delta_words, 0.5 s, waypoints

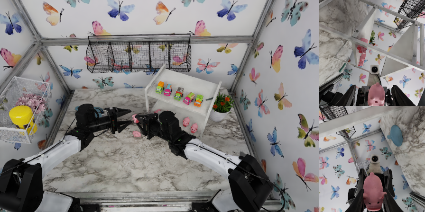R -95 632 440, -79 22 57, 0 93 -37, 26. L -143 648 467, 88 19 43, 0 -92 40, 52. Camera 893, 0 77 63, 100 0 0

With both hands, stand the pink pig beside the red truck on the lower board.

R right 24 up 18 near 105 tipaway 31 ccw 11 tipright 17 close 3 L right 9 up 13 near 59 tipaway 33 cw 8 tipleft 7 open 1
